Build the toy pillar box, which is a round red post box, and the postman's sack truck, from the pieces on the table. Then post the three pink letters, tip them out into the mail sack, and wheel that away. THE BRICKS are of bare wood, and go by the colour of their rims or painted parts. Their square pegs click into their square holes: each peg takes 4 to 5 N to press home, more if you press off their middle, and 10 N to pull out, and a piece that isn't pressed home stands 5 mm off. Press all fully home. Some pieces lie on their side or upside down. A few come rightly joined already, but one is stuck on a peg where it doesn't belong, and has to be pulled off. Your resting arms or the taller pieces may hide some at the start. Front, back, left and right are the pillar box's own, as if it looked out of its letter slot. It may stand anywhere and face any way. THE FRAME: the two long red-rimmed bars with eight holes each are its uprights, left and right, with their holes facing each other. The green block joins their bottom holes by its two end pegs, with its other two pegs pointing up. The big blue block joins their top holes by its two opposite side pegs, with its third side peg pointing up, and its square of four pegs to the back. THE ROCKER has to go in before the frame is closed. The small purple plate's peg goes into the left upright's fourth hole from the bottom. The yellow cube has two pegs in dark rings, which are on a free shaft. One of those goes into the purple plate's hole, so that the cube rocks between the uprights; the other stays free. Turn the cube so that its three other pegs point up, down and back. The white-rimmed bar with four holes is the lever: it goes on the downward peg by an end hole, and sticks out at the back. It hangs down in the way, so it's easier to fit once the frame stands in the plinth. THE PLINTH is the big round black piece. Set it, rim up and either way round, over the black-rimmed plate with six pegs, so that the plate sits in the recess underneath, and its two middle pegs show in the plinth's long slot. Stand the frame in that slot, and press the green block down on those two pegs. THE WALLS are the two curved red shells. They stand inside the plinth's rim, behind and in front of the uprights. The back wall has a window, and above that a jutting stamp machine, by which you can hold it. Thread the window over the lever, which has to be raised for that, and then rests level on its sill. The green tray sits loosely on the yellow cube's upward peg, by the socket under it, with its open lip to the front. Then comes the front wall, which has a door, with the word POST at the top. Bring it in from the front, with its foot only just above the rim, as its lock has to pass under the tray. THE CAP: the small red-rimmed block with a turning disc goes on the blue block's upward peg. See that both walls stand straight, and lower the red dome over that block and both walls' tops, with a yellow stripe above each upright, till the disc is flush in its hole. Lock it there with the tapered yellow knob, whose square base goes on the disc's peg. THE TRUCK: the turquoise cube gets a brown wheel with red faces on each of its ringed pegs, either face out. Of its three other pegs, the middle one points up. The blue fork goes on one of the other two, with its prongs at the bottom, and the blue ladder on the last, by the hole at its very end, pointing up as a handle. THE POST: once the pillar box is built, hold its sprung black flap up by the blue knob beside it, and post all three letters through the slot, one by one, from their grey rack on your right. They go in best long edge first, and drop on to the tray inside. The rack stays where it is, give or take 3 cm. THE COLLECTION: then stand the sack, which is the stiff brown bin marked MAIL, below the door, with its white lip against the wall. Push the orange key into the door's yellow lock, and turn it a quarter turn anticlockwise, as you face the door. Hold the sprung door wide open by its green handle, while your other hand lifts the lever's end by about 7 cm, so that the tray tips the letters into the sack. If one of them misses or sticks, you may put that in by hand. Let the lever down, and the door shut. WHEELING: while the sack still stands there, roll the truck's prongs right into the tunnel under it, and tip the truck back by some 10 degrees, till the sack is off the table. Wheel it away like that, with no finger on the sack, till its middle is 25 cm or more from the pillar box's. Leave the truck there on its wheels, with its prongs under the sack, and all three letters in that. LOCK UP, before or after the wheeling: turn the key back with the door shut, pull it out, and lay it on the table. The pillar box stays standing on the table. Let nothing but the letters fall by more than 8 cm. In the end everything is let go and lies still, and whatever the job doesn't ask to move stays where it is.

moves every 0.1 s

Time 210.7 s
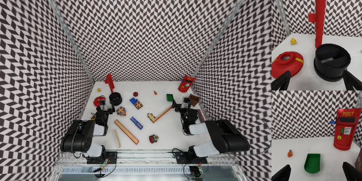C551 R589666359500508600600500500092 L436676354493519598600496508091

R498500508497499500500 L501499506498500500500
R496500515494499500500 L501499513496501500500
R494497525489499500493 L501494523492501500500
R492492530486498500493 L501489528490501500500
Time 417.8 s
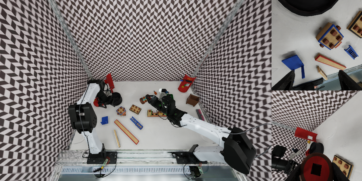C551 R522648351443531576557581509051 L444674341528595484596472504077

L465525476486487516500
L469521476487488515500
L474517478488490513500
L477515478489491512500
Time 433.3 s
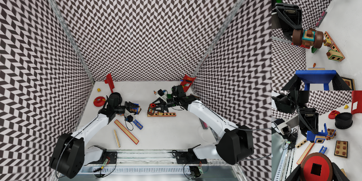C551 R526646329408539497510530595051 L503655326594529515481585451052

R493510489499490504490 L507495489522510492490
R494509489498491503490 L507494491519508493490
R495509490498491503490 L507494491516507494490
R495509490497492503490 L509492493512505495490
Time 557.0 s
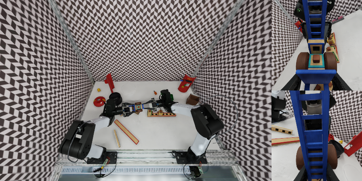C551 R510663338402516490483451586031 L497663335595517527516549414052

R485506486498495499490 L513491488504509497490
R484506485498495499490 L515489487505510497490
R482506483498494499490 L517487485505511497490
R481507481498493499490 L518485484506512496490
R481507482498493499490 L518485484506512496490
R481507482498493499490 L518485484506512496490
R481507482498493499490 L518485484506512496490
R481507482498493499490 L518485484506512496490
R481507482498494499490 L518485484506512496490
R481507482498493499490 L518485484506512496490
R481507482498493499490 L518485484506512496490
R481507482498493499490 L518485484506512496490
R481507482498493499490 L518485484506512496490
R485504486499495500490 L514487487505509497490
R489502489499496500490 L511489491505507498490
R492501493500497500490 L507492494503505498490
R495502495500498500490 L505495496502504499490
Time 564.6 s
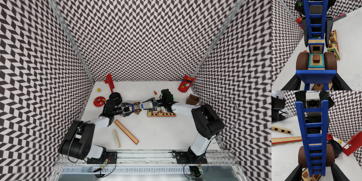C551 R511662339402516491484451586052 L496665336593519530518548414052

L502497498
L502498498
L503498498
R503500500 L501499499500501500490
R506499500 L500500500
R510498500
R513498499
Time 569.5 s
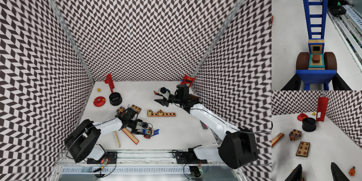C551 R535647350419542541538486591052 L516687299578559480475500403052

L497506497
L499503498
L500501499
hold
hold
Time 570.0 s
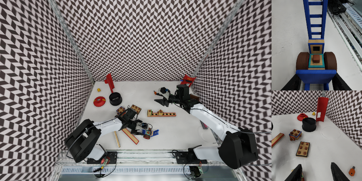C551 R535646350419542541538486591052 L516688298577560480475499403052

L500501500500500500522
L500501500500500500522
L500501499500500500519
L499501499
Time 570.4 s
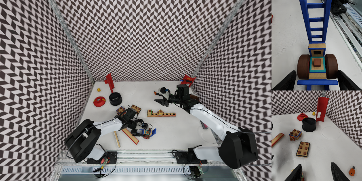C551 R535646350419542541538486591052 L516688299578560480475501403072

L498502498
L498502498
L498502498
L498502498
L498502498
L498502498
L498502498
L498502498
L498502498
L498502498
L499502498
L499501498
hold
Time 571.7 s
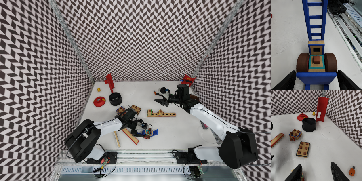C551 R535646350419542541538486591052 L516688298578560480475500403072

hold
L497498501
L495497502
L492494503
L491490504
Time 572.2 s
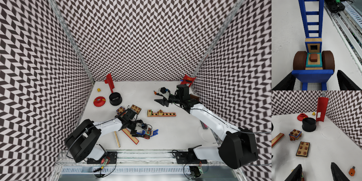C551 R535646350419542541538486591052 L514689297576561479474498403072

L489486506
L489482506501500497500
L489478508501500498500
L488476510
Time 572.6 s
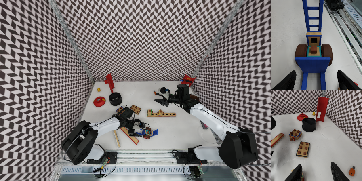C551 R535646350419542541538486591052 L510687299575562479476497403072

L492476516500497501500
L494478520498495504500
L496480524496493507500
L496483529495491510500
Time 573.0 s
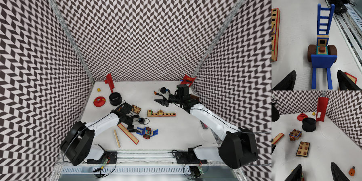C551 R535646350419542541538486591052 L509681303575564481478496402072

L493488534492488515500
L490491535490485519500
L485489539488482522508
L481487541487479525508
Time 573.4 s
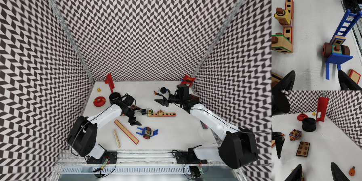C551 R535646350419542541538486591052 L509675317566574486492488401077

L475485541486477528508
L469485538485476530500
L462489532485475532507
L457494528485475533505
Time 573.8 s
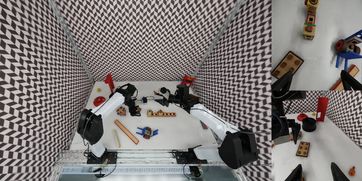C551 R535646350419542541538486591052 L504669332549587491518480404086

L452507524485475533505
L450517524486475534500
L449524522487476533500
L451524522489477532500
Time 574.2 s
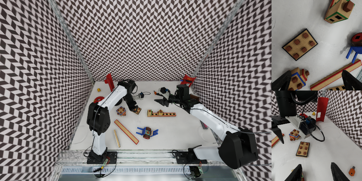C551 R535646350419542541538486591052 L494673340527595488541477412089

L454520519492480529500
L456516517494482527500
L460512513495484524500
L463510512496486521500
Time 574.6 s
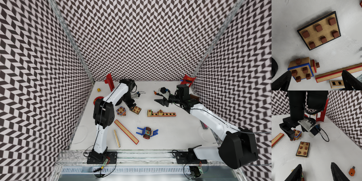C551 R535646350419542541538486591052 L483680348504599485561485422089

L467508509497488519500
L469507508497489517500
L472506507497491515500
L474505506498492514500
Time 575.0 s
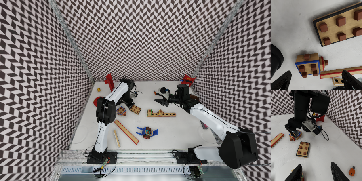C551 R535646350419542541538486591052 L477683351493598483569492428089

L476504505498492513500
L478503503498493512500
L481504502498494510500
L483507500498495508500
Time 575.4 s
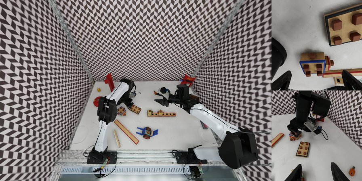C551 R535646350419542541538486591052 L474685352487597482572496431089

L485507499498496506500
L486509498498497505500
L488510498498497504500
L489509499499498504500
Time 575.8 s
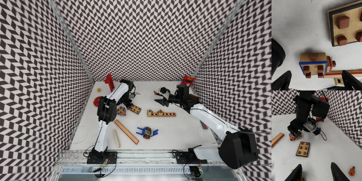C551 R535646350419542541538486591052 L473687351485597480573497432089

L490507500500498504500
L490506500500498504500
L490503501500498503500
L491500501500498503500
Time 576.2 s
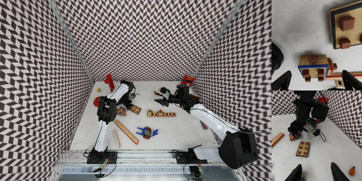C551 R535646350419542541538486591052 L472689351485597480573497432089

L491499501500498503500
L490499500500498503500
L490499500500498503500
L490499500500498503500
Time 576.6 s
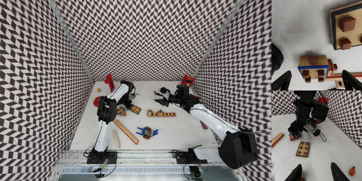C551 R535646350419542541538486591052 L472690351485597480573497432089

L491498500500498503500
L491497500500498503500
L491497500500498503500
L491497500500498503500
L491497500500498503500
L491497500500498503500
L490497500500498503500
L491497500500498503500
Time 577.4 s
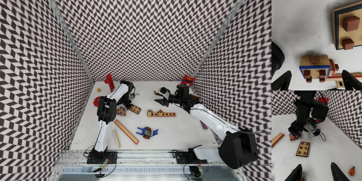C551 R535646350419542541538486591052 L472690351484597480573498432089

L494497499500498502500
L496497498
L496497498
L496497498
L497497498
L497497498
L496497498
L497497498
L496497498
L497497498
L497497498
L497500498
L498503499
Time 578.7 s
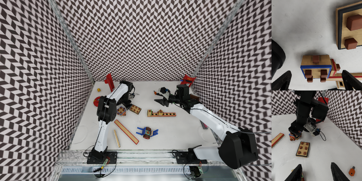C551 R535646350419542541538486591052 L471690351484597480574498432089

L496506497
L495508497
L494510497
L495506500
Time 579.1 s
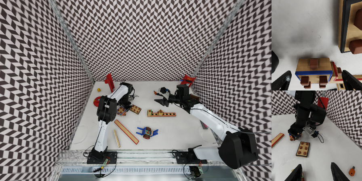C551 R535646350419542541538486591052 L470694349483596477574497433089

L496502502503499501500
L496501503503499501500
L497501502503500501500
L497500502
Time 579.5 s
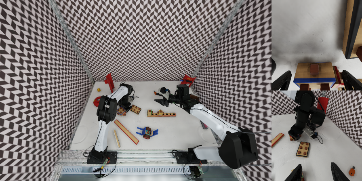C551 R535646350419542541538486591052 L469697349482596477574498433089

L497500502
L497498502
L497498502
L497496502
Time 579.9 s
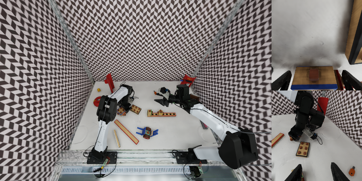C551 R535646350419542541538486591052 L469699348482596477574498433089

L498494503
L497493502
L497493502
L497493501
L497493501
L497493501
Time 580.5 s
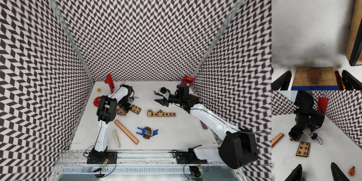C551 R535646350419542541538486591052 L469699349482596478574498433089

L498492502
L498492502
L498492502
L498492502
L498492502
L498492502
L499493501
L500495500
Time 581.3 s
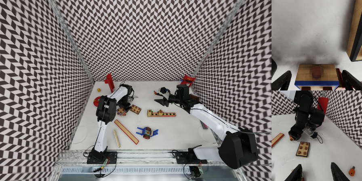C551 R535646350419542541538486591052 L468697349482596480574500433089

L500498500
hold
hold
L500500499499500500460
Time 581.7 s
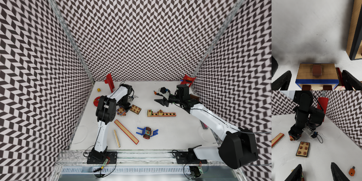C551 R535646350419542541538486591052 L468697349482596480574500433089

L500500499499500500460
L500500499499500500460
L500500499499500500460
L500500499499500500460
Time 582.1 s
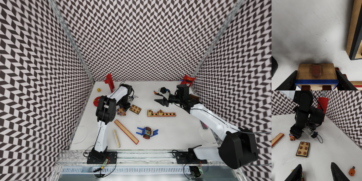C551 R535646350419542541538486591052 L468697349482596480574500433064

L500500499499500500460
hold
hold
hold
hold
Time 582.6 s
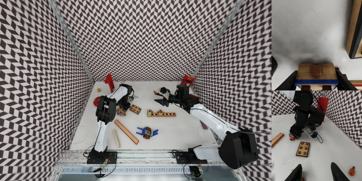C551 R535646350419542541538486591052 L468697349482596479574499433064

hold
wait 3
L500497500
R500500500 L500493499
L500488499
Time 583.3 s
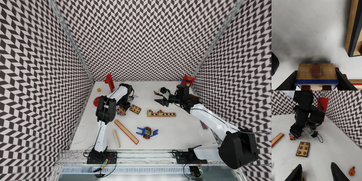C551 R535646350419542541538486591052 L468696349482596479574500433064

L499486498
L500481498
L500478498
L500472497
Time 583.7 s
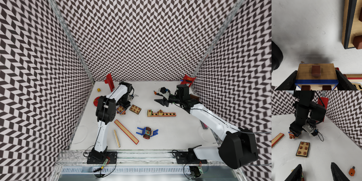C551 R535646350419542541538486591052 L468691350482596479574499433064

L500469497
L505468497501497499490
L509468498502493497490
L515476499502486496490
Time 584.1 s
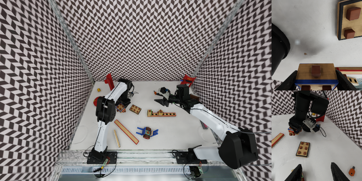C551 R535646350419542541538486591052 L469683351484597481576500436064

L519483500502481494490
L524491502502476493490
L528497503501472491490
L532500506499468490490
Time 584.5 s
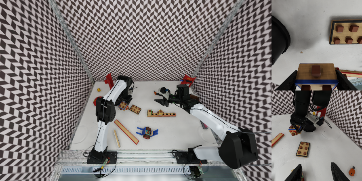C551 R535646350419542541538486591052 L474677353494598484587498451064

L535503508498466489490
L538504509496464488490
L538503507494464488490
L540500507493463487490
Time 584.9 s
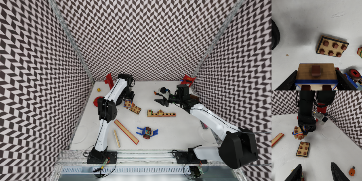C551 R535646350419542541538486591052 L482676357510598485598488482064

L540499506492464487490
L541497501490464486490
L542496499490465485490
L543494496489465484490
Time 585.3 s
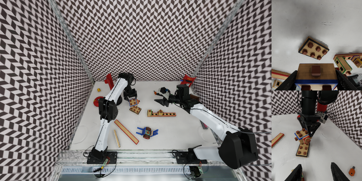C551 R535646350419542541538486591052 L492674359528595485594475523064

L542490493489466483490
L540480492491468482490
L539471493494470481490
R496501495501500499500 L537470494494473482490
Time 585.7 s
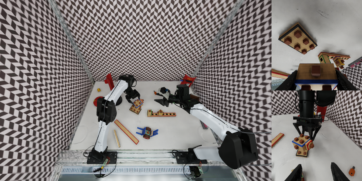C551 R535646350419542541538485591052 L500672355544589485578470554064

R493502490502500498500 L534474494494477483490
R492504484503502497523 L531479494493481484490
R490510478504503495523 L528482493493483485490
R491515477504504495527 L525482493494486487490
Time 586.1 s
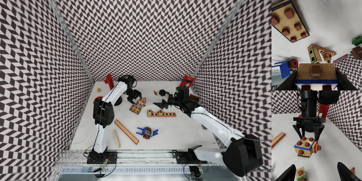C551 R532645345420542542538481591074 L505669352554583487564469571064

R493515480504506495515 L523482493495489487490
R496514484504507496508 L521482494497491488490
R498513487505507496500 L519483494497493489490
R499511490504507497500 L518484494497494490490
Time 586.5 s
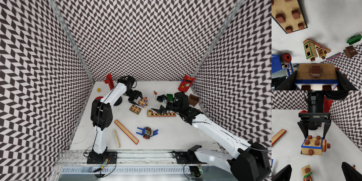C551 R530648338423543546539474589089 L508667350561578488553471580064

R499511492504506497500 L517485494498495491490
R497511498502505498500 L516486493498496491490
R496512503501504499500 L515486494499497492490
R495511506500504500500 L514486495500498492490
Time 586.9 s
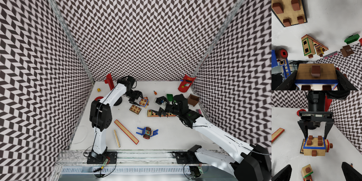C551 R529648336425543551541469586089 L509666349564576489546473584064

R494513506499503500500 L514487495500499492490
R494515505 L513488494500499492490
R494516504 L513488494501500493490
R495514504 L512488494501500493490
